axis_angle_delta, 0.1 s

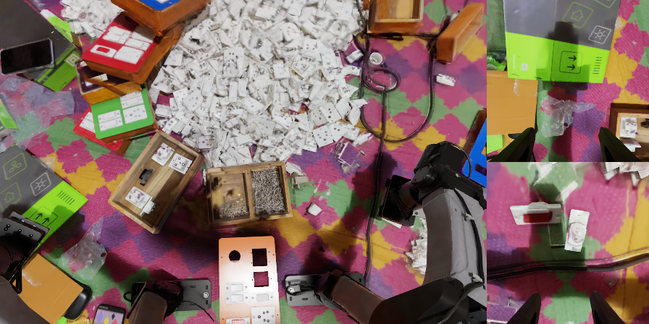R 199 -362 78, -5 -14 -99, -92 40 -1, 50. L 150 448 202, 21 36 -91, 86 -51 0, 65. Camera 149 7 769, 25 -1 -97, -4 -100 0

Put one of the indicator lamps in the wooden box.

right position: -1.7 -1.1 -0.4; rotation: -0.27 0.43 -0.86 5.8; gripper: 5.1
left position: 0.0 0.0 0.0; gripper: 6.5
